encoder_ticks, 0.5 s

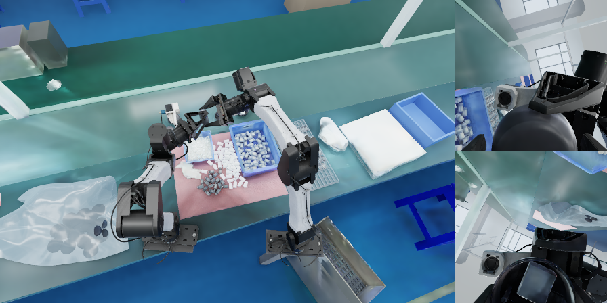R joints 28 121 118 -54 -58 98, 366 129 244, -15 88 -44, -84 -36 -42, 60. L joints 6 76 29 51 52 -79, 360 134 241, 70 -72 3, -20 -15 97, 78. Camera -151 32 940, 48 1 -88, 7 -100 2
2367,3426,3385,1431,1388,3166,60,2117,2918,2382,2623,2636,1152,78

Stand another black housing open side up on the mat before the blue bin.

2340,3348,3298,1342,1521,3022,49,2189,2994,2531,2373,2584,1293,78
